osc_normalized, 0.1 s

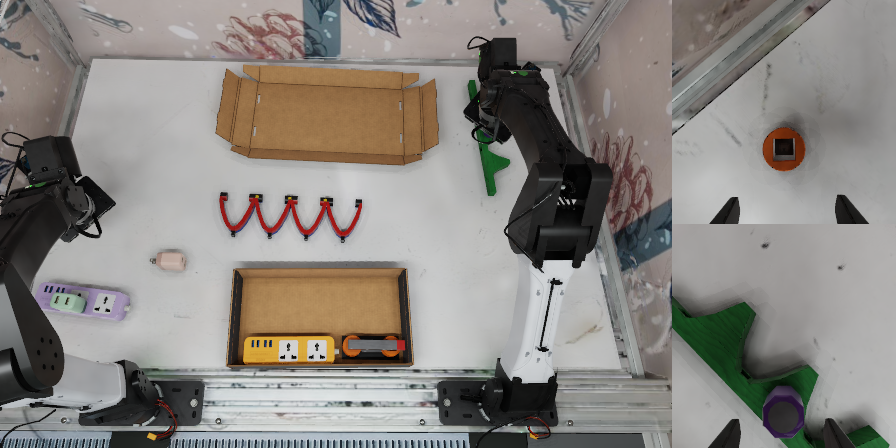R 545 -352 59, 36 -32 -88, -68 -73 -1, 49. L 330 447 70, 32 38 -87, 76 -65 -1, 55. Camera -12 -4 847, 38 -2 -92, 0 -100 2

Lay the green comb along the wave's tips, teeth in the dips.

[0.004, -0.004, -0.008, 0.000, 0.000, 0.000, -0.09, 0.000, 0.000, 0.000, 0.000, 0.000, 0.000, -0.21]
